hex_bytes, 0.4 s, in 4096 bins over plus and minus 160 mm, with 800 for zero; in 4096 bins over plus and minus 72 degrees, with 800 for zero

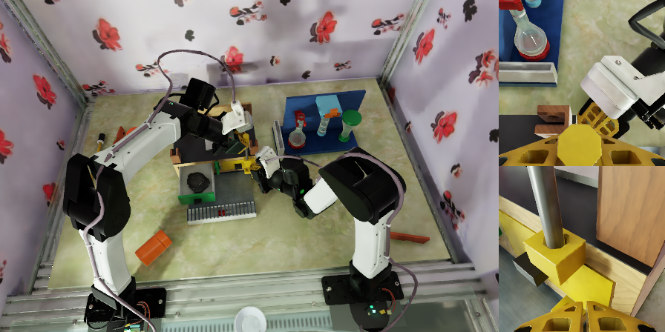R -1 796 482, -70 34 63, 67 1 74, 0. L -25 670 485, 76 64 9, 12 -1 -99, 16. Camera 841, -2 85 52, 100 2 0

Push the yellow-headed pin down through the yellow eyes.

8007F6800800800800FFF800800800800800800FFF
